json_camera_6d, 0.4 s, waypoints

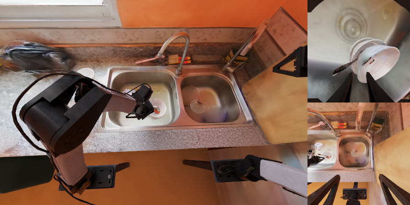R 396 -98 316, -4 -7 100, 100 -2 4, 92. L -30 58 668, 29 24 92, 81 -57 -11, 33. Camera 748, 2 -44 -90
{"right": {"position": [0.396, -0.098, 0.316], "rotation": [-0.018, -0.997, -0.071, 0.999, -0.020, 0.037], "gripper": 0.092}, "left": {"position": [-0.030, 0.058, 0.668], "rotation": [-0.504, -0.783, 0.365, 0.813, -0.572, -0.105], "gripper": 0.033}}

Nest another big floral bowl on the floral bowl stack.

{"right": {"position": [0.396, -0.098, 0.316], "rotation": [-0.018, -0.997, -0.071, 0.999, -0.020, 0.037], "gripper": 0.092}, "left": {"position": [-0.031, 0.060, 0.666], "rotation": [-0.497, -0.783, 0.373, 0.816, -0.568, -0.104], "gripper": 0.000}}
